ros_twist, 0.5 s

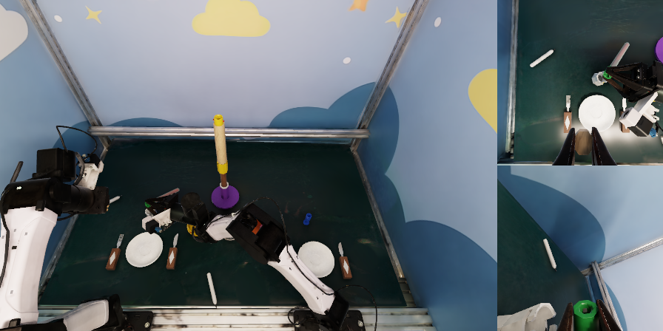R 343 263 110, 30 95 -2, 43 -11 90, 21. L 258 331 262, 48 0 -88, 0 -100 0, 18. Camera -125 -53 885, 64 -2 -77, -1 -100 2

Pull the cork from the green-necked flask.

right_twist: {linear: {x: -0.001, y: 0.000, z: -0.001}, angular: {x: 0.03, y: 0.10, z: -0.04}}
right_gripper: {position: 0.011}
left_twist: {linear: {x: 0.000, y: 0.000, z: 0.000}, angular: {x: 0.00, y: 0.00, z: 0.00}}
left_gripper: {position: 0.005}
